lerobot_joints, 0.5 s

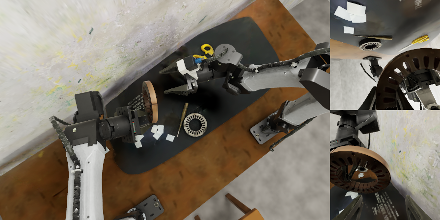R joints 27 98 34 60 -43 -2, 318 -19 166, 34 94 -6, 94 -34 -2, 62. L joints -19 93 68 -56 52 -84, 248 83 154, -17 -78 -60, 90 -38 23, 29. Camera 153 88 764, 15 -10 -98, -54 -84 0
{"right_j1.pos": 26.9, "right_j2.pos": 98.3, "right_j3.pos": 34.3, "right_j4.pos": 59.9, "right_j5.pos": -43.4, "right_j6.pos": -2.0, "right_grip.pos": 67, "left_j1.pos": -19.3, "left_j2.pos": 93.1, "left_j3.pos": 67.9, "left_j4.pos": -56.0, "left_j5.pos": 52.2, "left_j6.pos": -84.3, "left_grip.pos": 31}

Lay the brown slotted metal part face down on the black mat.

{"right_j1.pos": 26.9, "right_j2.pos": 98.3, "right_j3.pos": 34.3, "right_j4.pos": 59.9, "right_j5.pos": -43.4, "right_j6.pos": -2.0, "right_grip.pos": 67, "left_j1.pos": -19.4, "left_j2.pos": 93.0, "left_j3.pos": 68.2, "left_j4.pos": -55.6, "left_j5.pos": 56.7, "left_j6.pos": -84.8, "left_grip.pos": 0}
